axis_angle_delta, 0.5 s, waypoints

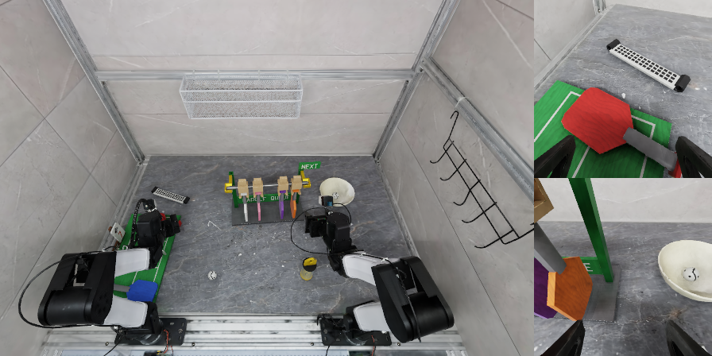R 359 -221 103, 90 19 -40, 18 -98 -7, 75. L 350 360 64, 79 28 -54, 33 -94 -1, 92. Camera -128 -44 890, 64 0 -77, 0 -100 0

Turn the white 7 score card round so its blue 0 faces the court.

right position: -5.0 10.7 4.2; rotation: 0.90 0.22 0.38 23.7; gripper: 5.0
left position: -3.5 5.6 2.1; rotation: -0.05 0.05 1.00 43.2; gripper: 8.2
